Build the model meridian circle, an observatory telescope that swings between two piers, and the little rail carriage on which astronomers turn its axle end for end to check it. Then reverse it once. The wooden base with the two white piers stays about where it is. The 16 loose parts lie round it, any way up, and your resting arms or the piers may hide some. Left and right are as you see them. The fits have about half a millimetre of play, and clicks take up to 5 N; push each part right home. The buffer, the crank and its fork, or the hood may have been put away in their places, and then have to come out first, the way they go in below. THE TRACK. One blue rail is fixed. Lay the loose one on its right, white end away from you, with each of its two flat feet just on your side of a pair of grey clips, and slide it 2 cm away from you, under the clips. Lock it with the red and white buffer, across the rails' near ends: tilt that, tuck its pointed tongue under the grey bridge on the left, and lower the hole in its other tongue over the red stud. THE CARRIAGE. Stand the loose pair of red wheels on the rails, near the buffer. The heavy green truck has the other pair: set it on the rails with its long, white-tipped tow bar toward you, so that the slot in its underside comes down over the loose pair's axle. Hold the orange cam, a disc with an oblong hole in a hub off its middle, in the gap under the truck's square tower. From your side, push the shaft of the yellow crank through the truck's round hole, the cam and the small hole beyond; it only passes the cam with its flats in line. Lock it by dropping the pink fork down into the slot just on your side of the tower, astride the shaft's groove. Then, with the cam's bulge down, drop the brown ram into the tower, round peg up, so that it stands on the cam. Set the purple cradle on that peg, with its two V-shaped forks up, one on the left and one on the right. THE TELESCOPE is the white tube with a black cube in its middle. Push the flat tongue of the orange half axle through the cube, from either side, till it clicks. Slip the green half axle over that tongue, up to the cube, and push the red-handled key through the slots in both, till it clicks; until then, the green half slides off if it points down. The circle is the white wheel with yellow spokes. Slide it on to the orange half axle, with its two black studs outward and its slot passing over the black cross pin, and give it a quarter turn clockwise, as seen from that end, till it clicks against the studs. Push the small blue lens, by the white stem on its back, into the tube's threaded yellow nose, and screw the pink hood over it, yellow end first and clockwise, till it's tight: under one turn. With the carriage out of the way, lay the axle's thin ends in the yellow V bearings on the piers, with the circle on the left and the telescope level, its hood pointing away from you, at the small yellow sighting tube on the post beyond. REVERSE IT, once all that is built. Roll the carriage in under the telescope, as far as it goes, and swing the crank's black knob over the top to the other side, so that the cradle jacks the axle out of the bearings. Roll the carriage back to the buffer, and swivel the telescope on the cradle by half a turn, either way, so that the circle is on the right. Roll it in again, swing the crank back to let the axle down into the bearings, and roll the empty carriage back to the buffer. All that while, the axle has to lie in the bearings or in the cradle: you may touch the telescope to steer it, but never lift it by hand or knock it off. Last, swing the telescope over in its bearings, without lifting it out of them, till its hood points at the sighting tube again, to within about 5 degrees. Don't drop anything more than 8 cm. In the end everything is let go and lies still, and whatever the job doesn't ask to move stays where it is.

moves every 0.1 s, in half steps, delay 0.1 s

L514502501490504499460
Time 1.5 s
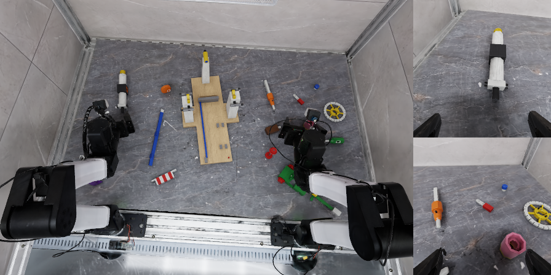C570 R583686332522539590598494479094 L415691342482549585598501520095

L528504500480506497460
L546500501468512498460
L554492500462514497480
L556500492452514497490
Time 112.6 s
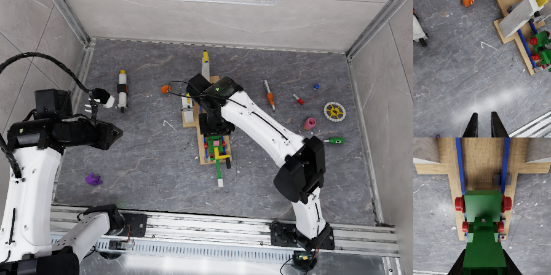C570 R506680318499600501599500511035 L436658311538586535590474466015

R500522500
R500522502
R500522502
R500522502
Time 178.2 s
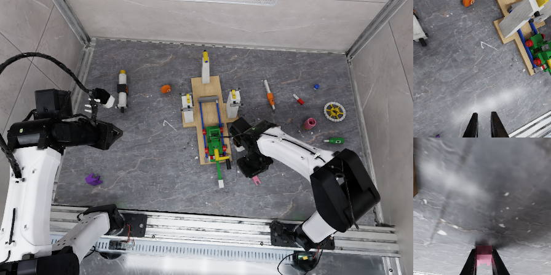C570 R540704289510597480589501546017 L436658311538586535590474466014

hold
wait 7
R498500502502500500523
R498500502502500500523
R498498502500500500517
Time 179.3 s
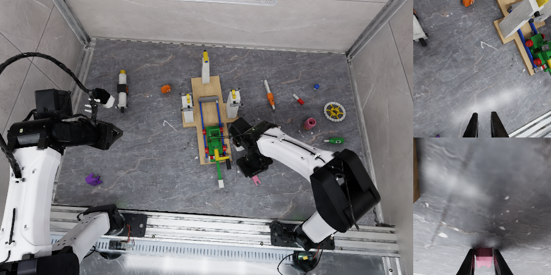C570 R539704290508598482589501546030 L436658311538586535590474466014

R507494491494500496500
R511494489494500494500
R511494489494500494500
R509494489494500494500
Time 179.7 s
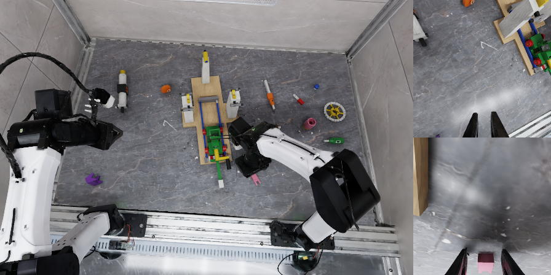C570 R538705291508598483588501547038 L436658311538586535590474466014

R508494493
R504496498
hold
hold
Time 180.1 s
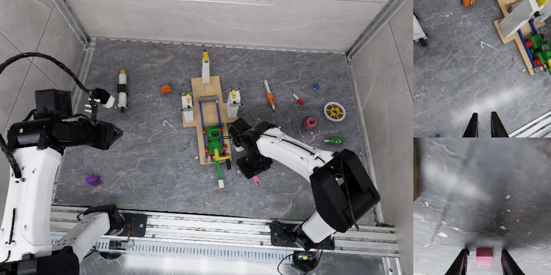C570 R539704289510598481588500547038 L436658311538586535590474466014

hold
hold
hold
R498484502 L508510524500510506517
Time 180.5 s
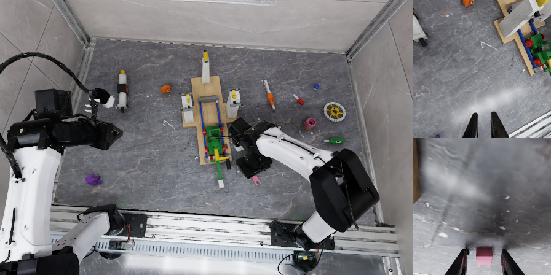C570 R539704289510598481588500547038 L436658311538586535590474466014

R498468504 L517522549501518510517
R505454510502504502500 L521530573501526514510
R511446509504508506500 L520528589507530518500
R517444507507510508500 L514520589511530517500
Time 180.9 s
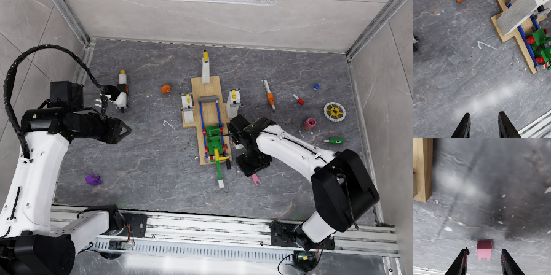C570 R539701291510598481589500546038 L440663317539588528588474460031

R525440510511516511500 L516518589513532517500
R531440514515518517500 L516518591513532517500
R531446514517520519500 L516520587511532517500
R533450510517522521500 L518522587511532519500
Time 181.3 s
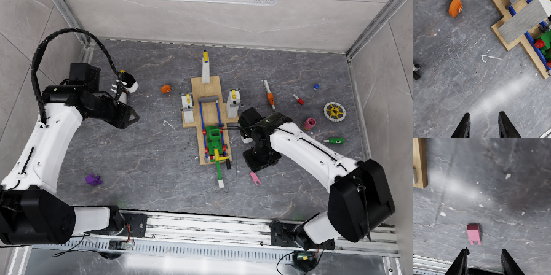C570 R543692294504599486592501539038 L444668330537590524582480446031

R534456502514522521500 L518522585509534519500
R532462502512522521500 L520522583509534517500
R530462504514522523500 L520528581507534518500
R528462504514520523500 L521536575505534518500
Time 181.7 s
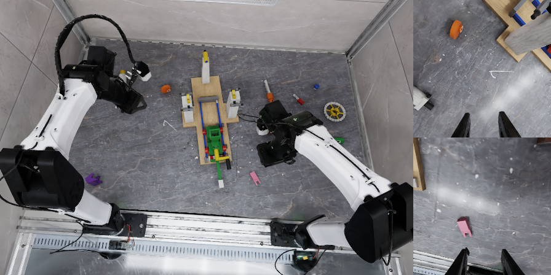C570 R550685296495600495596506526038 L448672343535592521574487434031

R528462504516518525500 L523540571505534518500
R528460504518518525500 L523544569503534518500
R528460504518518525500 L521544569501534518500
R524460504520516523500 L521540567501534518500
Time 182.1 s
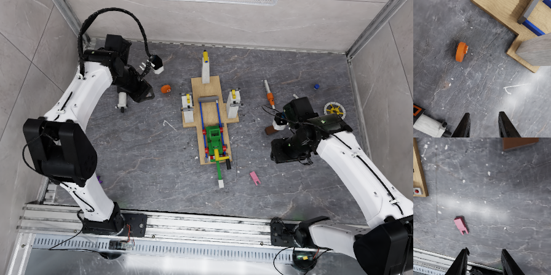C570 R557678298486599504598513514038 L453678355532593518563494423031

R528458506522518525500 L520542563499534520500
R532454506524520526500 L520544559497536520500
R524460504522516523500 L513536541497528518500
R523458506522516523500 L508534526495524516500
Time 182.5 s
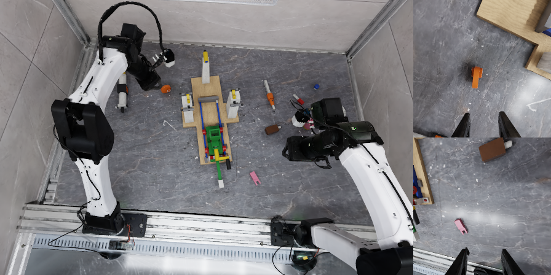C570 R565671299480597516598520502038 L458684369528595517550500414031

R521458509522514525500 L503530512493520515500
R521460513522514523500 L503522512495518512500
R517458515523510520500 L500520502495514508500
R509458515525506518500 L495518490492508507500
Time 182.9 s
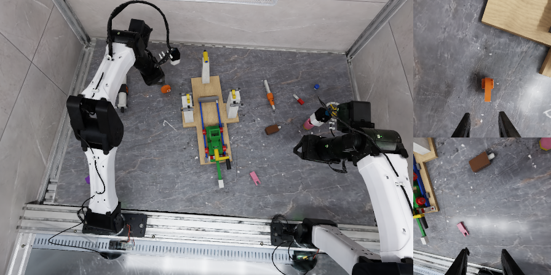C570 R571667299475594524596528491038 L459686374525596515543503410031

R509458517525506516500 L495514488492506507500
R505458520525504514500 L495512490494504506500
R501462518523502512500 L495512492494504504500
R499464520521502511500 L495514492494504504500
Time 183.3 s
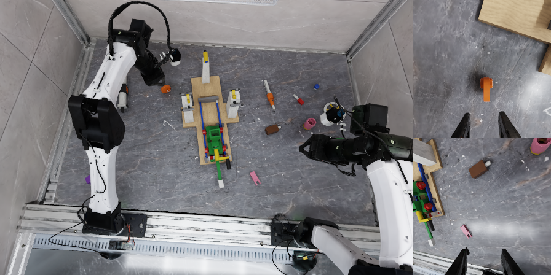C570 R574664299471591530593534487038 L459687373524596513541502409031

R501462520523502510500 L498514494496502504500
R503460520523502510500 L498510496
R505460520523502508500 L500504498
R499464518523500506500
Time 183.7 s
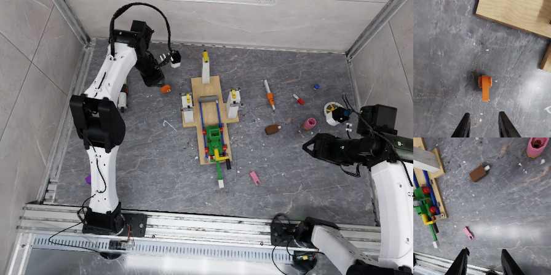C570 R576662299470589534591537484038 L459688372523597512540502408031

R495468516521498507500
R493472517518496505500
R495474516518496505500
R493476517516496503500
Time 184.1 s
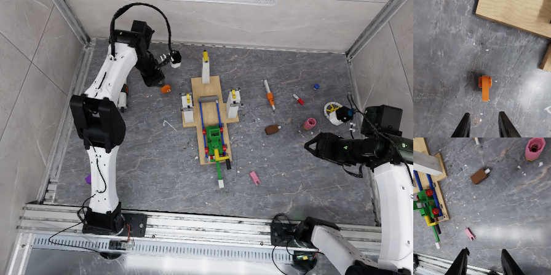C570 R576661300469588536591539483038 L459688372522597512540502408031

R495476516516496503500
R495478516516496503500
R497482514514498501500
R501490512510498501500
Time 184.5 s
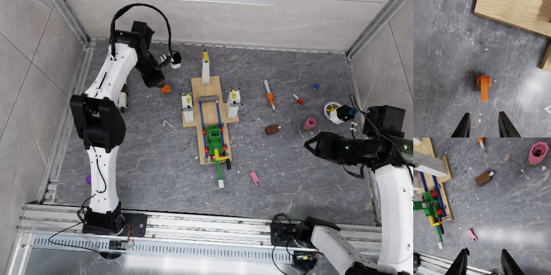C570 R576659300467586539590541486038 L459689372522597511540501408031

R501496508
R502500504
hold
hold
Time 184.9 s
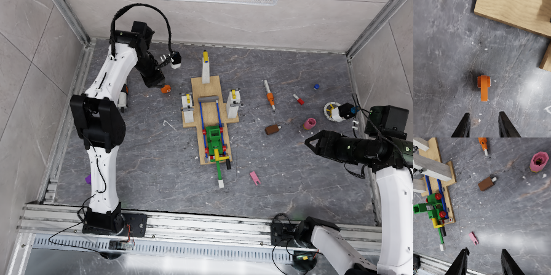C570 R576657302466584542590542489038 L459689372522597511540501408031

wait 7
L506514502502502498500
L510528503504502496500
L510524503
L513512509510500495500
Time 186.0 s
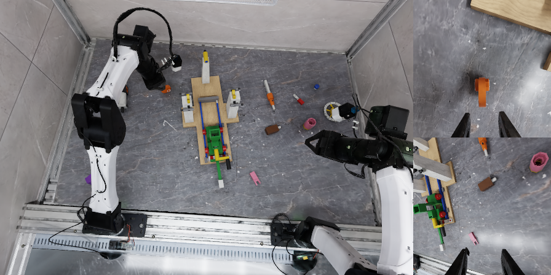C570 R576657302466584542590542489038 L459694371522597509540499408031

L515498517514500493500
L513498515512500493500
L513484517514500493500
L513480519514500493500
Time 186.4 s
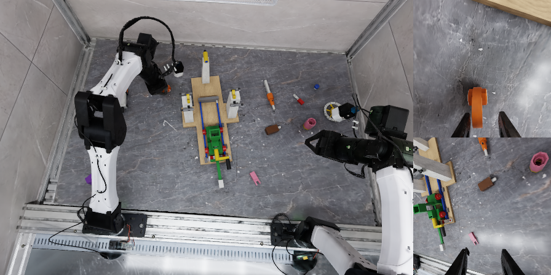C570 R576657302466584542590542489038 L460700371522597509539500408031

L513484513510500493500
L513480513510500493500
L511480511508500493500
L511482509506500496500
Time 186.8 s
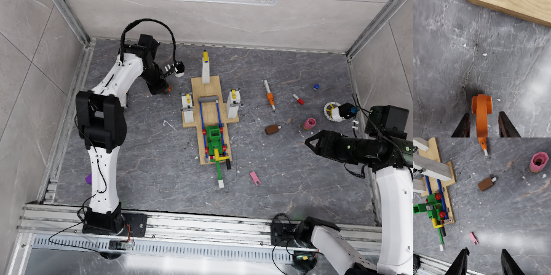C570 R576658302466584542590542489038 L461701372523597512539502408031

L509482507506500496500
L508482505506500496500
L506482506504498496500
L506480504504498496500
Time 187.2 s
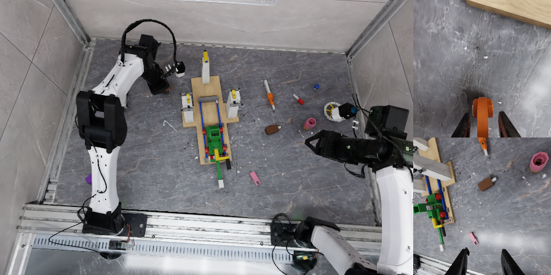C570 R576658302466584542590542489039 L461702373523596513538503408031

L506478506504498496469
L506478506504500496469
L504478506504500496482
L504478506504500496482
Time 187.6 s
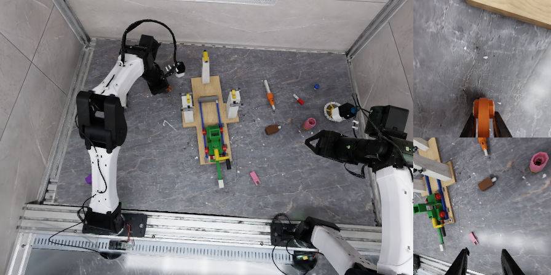C570 R576658302466584542590542488039 L461702373523596512539503408019

L504480506504500496482
L502480506
L502482506
L500484504
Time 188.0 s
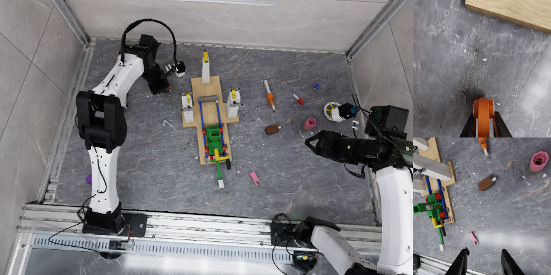C570 R576658302466584542590542488039 L462701373525596513539502408019

L498490502
hold
L498504498
L498506496
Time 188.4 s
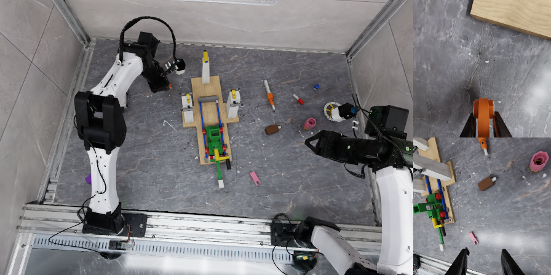C570 R576658302466584542590542488039 L462699373525596515539504408019

L500506498
L500506498
L500506498
L498506498
L498506498
L500506498
L500504498
L500502498500500500514
L500498500500500500513
L492478497500500500512
L483458493
L479438491
